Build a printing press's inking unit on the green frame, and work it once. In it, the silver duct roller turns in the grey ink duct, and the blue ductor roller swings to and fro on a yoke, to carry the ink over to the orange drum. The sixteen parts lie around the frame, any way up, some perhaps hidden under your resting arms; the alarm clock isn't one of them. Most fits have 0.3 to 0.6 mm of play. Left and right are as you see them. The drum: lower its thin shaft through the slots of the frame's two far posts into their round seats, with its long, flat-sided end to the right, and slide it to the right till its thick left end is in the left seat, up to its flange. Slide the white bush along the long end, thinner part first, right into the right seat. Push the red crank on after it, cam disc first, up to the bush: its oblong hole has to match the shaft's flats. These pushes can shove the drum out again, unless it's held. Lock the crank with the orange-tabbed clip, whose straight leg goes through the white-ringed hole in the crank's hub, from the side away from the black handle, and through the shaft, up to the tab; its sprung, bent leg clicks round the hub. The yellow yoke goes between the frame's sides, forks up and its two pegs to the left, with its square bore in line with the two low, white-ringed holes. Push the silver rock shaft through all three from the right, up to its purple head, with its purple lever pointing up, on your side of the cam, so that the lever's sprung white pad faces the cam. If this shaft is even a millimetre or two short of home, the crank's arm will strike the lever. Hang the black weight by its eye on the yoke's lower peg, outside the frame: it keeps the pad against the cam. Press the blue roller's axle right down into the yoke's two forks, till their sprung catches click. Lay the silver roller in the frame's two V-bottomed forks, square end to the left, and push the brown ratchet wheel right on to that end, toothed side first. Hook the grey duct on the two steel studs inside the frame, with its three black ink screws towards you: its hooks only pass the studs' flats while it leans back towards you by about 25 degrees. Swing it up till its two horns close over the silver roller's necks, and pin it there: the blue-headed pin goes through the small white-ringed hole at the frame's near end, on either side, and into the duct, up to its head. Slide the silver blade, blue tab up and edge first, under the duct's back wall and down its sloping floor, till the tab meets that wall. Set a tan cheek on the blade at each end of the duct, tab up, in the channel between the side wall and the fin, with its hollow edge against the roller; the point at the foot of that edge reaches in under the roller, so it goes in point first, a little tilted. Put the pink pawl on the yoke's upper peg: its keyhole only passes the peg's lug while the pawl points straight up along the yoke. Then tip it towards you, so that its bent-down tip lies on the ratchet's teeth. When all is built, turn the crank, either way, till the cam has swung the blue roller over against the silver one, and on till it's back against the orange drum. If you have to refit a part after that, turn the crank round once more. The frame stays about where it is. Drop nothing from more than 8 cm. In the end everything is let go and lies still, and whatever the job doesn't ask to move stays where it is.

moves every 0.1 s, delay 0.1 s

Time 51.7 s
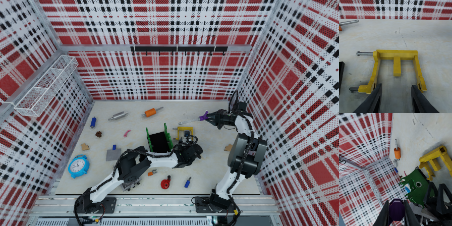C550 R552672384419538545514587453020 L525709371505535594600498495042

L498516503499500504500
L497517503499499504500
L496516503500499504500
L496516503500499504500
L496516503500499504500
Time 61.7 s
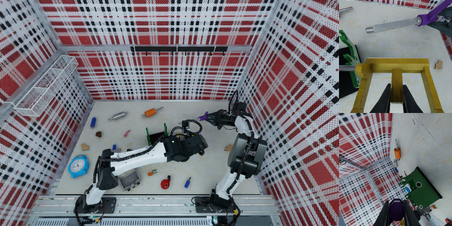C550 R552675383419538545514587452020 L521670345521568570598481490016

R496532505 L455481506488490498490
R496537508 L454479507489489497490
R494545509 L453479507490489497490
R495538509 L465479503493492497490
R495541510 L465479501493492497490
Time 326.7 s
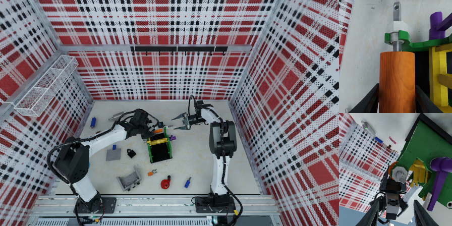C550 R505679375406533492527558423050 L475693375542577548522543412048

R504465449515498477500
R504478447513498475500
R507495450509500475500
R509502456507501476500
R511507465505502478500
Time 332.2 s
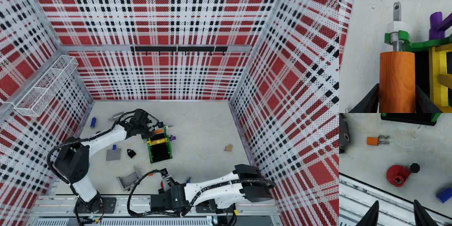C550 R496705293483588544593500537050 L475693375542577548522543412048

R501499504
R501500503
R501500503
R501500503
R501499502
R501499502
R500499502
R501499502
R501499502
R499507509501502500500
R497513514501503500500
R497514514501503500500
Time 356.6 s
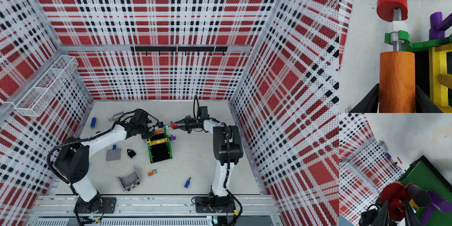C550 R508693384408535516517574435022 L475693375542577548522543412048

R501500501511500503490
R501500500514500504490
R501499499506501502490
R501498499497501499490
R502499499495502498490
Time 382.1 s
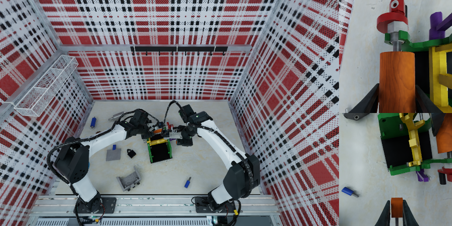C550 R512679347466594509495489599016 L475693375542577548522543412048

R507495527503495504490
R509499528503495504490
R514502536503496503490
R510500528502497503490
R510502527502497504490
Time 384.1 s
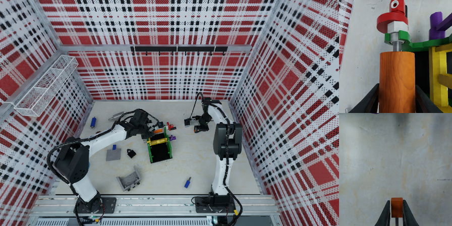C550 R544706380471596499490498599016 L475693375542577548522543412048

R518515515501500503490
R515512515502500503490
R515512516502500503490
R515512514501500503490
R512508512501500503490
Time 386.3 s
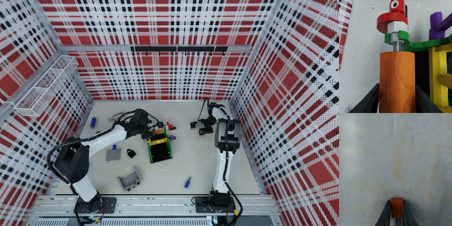C550 R553720385470595497490500599016 L475693375542577548522543412048

R500499502
R500499502
R500499502
R500499502
R500499502
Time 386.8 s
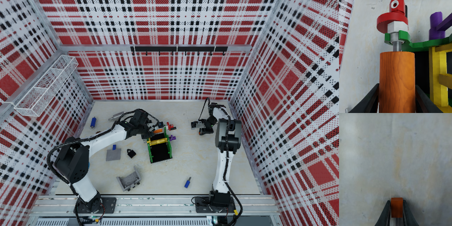C550 R553720385467595498491499600016 L475693375542577548522543412048

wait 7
R500499501500500500516
R500499501500500500516
R500499501500500500514
R500500496
R500500496
R500500496
R500500496
R500500496
R500500496
R500500496
R500500496
R500500496
R500500496
R500500496
R500500496
R500500496
R500500497
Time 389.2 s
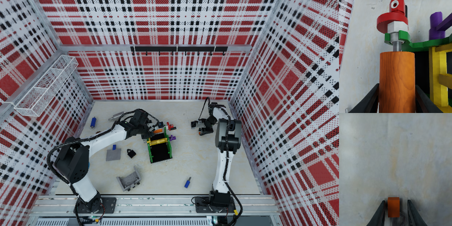C550 R553720386467594499491498600031 L475693375542577548522543412048

hold
hold
hold
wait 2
R504489501
R508478501
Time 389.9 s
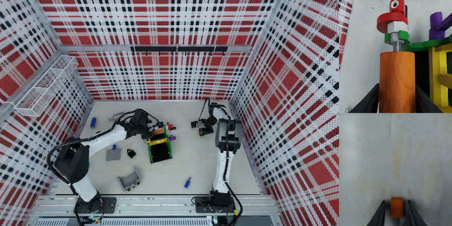C550 R553720385467594498491499600031 L475693375542577548522543412048

R510474501
R511474499
R509478496500503500500
R506480496501507500500
R502484497502515500500
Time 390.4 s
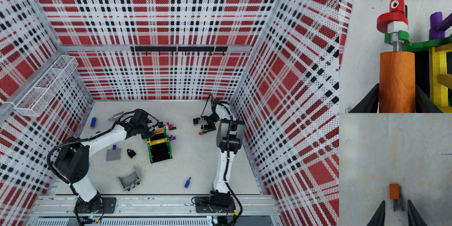C550 R556713386467594498494500600031 L475693375542577548522543412048

R500485499504521500500
R499486502505525500500
R499487508507527500500
R499489511508528500500
R498490512509529500500
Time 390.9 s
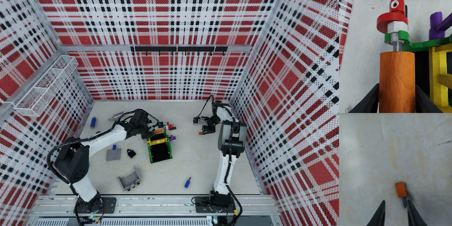C550 R556712382469595505522502598031 L475693375542577548522543412048

R499490513509529500500
R498489515510529500500
R497488515510529499500
R495488514510529499500
R496488514510529499500
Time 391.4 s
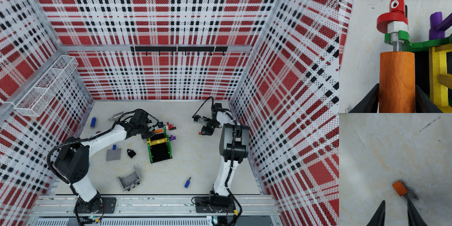C550 R555712381474595517554500584031 L475693375542577548522543412048

R497488515510529500500
R498487516510529500500
R498487515510529500500
R498487514511529499500
R498487513511529499500
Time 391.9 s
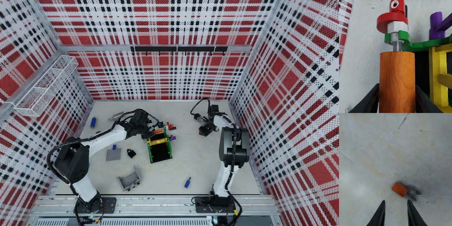C550 R554713382484595526579497561031 L475693375542577548522543412048

R498486514511529499500
R499486515511530500500
R499486514512530500500
R500486513512530500500
R500485513512530500500
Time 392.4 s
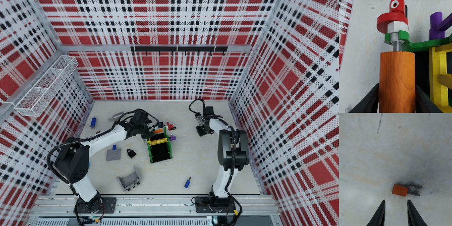C550 R553713382496595532595493531031 L475693375542577548522543412048

R500484514512530500500
R500485513512530499512
R500485511511530499512
R500486510511530499506
R501486510511531500500
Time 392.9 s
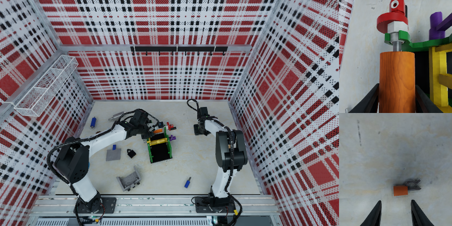C550 R551712383510593535599490497042 L475693375542577548522543412048

R502487510511531500500
R502488510510531499500
R501488510509530499500
R501492510508530499500
R501495507507530499500
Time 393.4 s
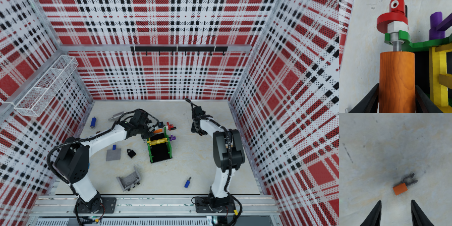C550 R550710384523591534592491463042 L475693375542577548522543412048

R502497505507531498500
R502496504507531498500
R502496504507531498500
R502496503506530498500
R502496502506530498500
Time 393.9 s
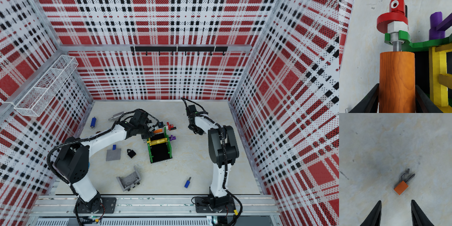C550 R550710384534590527574493433042 L475693375542577548522543412048

R502496501506530497500
R502497500505530497500
R502497500505530497500
R502498498505530497500
R502498496504529496500
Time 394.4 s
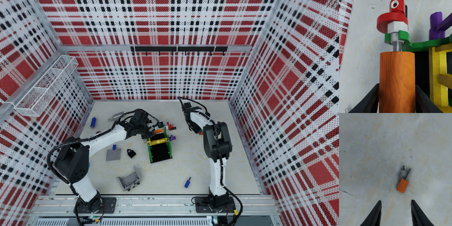C550 R548710386541590517545496411042 L475693375542577548522543412048

R502498496504529496500
R502498496504528496500
R502499495503528496500
R503499494502520495500
R503499495501512495500
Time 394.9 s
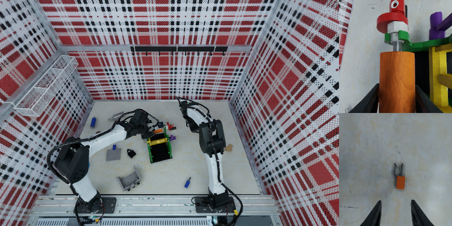C550 R548709386545589505513499401042 L475693375542577548522543412048

R503499494500505495500
R503498498501502496500
R502499501501500496500
R501499502501500496500
R501499502501499496500
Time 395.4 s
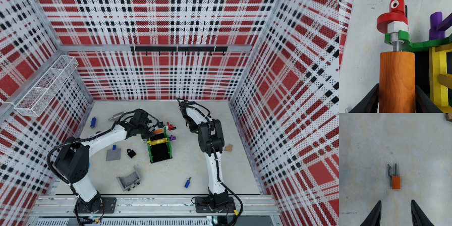C550 R548709384546589502508498400042 L475693375542577548522543412048

R502499502501499496500
R502500502501499496500
R502500502501499496500
R501500502501499496500
R502500502501499496500
R502500502501499496500
R502500502501498496500
R502500502501498496500
R502500502501498496500
R502500502501498496500
R502500502501498496500
R501500502501499497500
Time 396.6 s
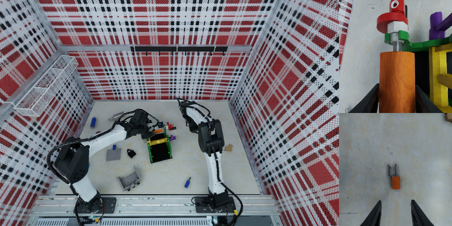C550 R548709384547588503507499400042 L475693375542577548522543412048

hold
hold
hold
hold
hold
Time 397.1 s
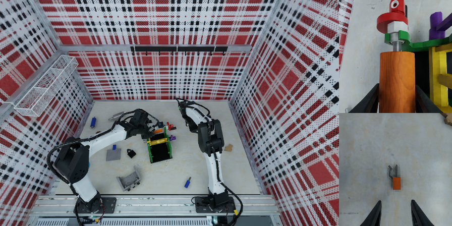C550 R548709385548588503508499400042 L475693375542577548522543412048

hold
R505510500
R509517500
R509516500
R510513503
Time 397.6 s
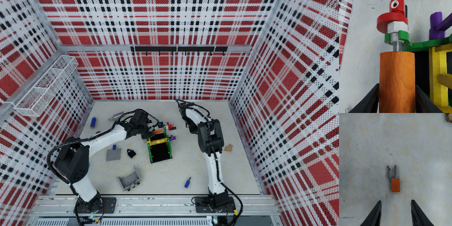C550 R549713383549587503508498400042 L475693375542577548522543412048

R511511505
R513511504
R512510503500499500500
R510508504
R509508503
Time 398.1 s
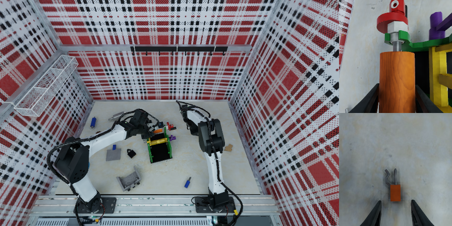C550 R551717384548587504509499400042 L475693375542577548522543412048

R510508503
R511509502
R510507502
R508504501
R506502501
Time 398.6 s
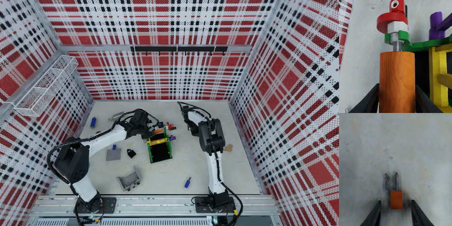C550 R553719385548587504510499400042 L475693375542577548522543412048

R505501500
R506500500
R506500500
R506500500
R506500500
R506500500
R505500500
R503500500
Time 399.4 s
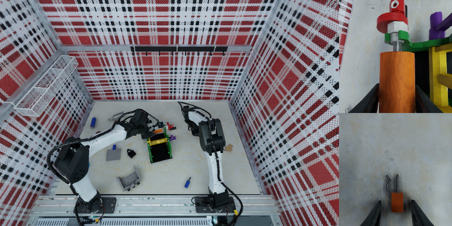C550 R554720385548587504510499400042 L475693375542577548522543412048

hold
hold
R499500499500500500460
R500500499500500500460
R499500499500500500479
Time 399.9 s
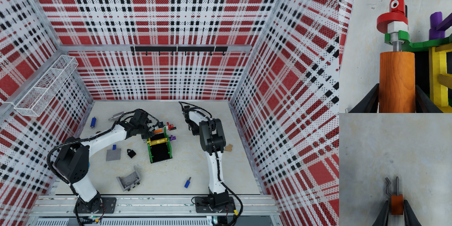C550 R554720385548587504510499400016 L475693375542577548522543412048

R499500500500500500484
R499500500500500500484
R499500500500500500484
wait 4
R499488500
R499476499
R493465498500500506490
R486458498500499512490
R477457496499498520490
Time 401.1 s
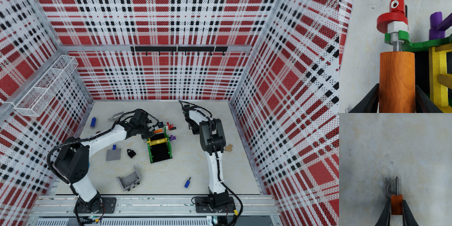C550 R553716385547588502510497401016 L475693375542577548522543412048

R471456494499497526490
R468457493498496529490
R467459492498496531490
R465461492497496531490
R463461491497496532490
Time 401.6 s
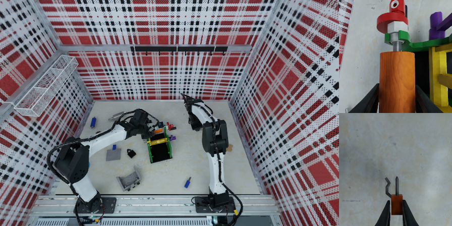C550 R544706385521598500513497401016 L475693375542577548522543412048

R462460491498496532490
R462459490498496533490
R462458490498496533490
R462455490499496533490
R461455491500495533490
